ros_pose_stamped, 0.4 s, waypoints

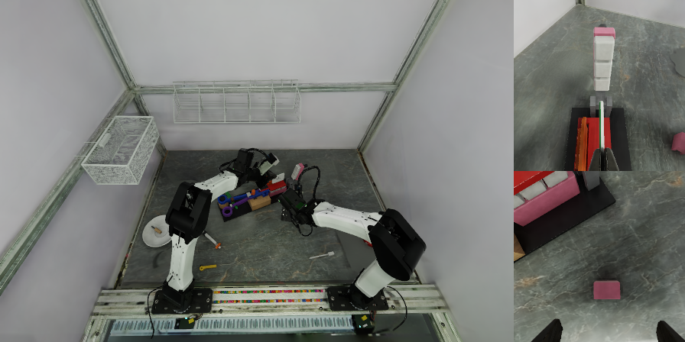R 310 -119 71, 51 -7 -85, -14 -99 0, 73. L 457 -31 141, 32 -81 -50, -92 -38 3, 3. Camera -114 58 871, 64 -2 -77, -2 -100 1
right_pose: {position: {x: 0.3098, y: -0.1193, z: 0.0713}, orientation: {x: 0.961, y: -0.066, z: 0.269, w: 0.018}}
right_gripper: {position: 0.0733}
left_pose: {position: {x: 0.4566, y: -0.0314, z: 0.1406}, orientation: {x: 0.723, y: -0.476, z: 0.410, w: 0.287}}
left_gripper: {position: 0.0031}

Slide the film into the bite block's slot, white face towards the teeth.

right_pose: {position: {x: 0.3084, y: -0.1182, z: 0.0652}, orientation: {x: 0.964, y: -0.062, z: 0.259, w: 0.018}}
right_gripper: {position: 0.0739}
left_pose: {position: {x: 0.4660, y: -0.0265, z: 0.1213}, orientation: {x: 0.724, y: -0.476, z: 0.414, w: 0.278}}
left_gripper: {position: 0.0000}
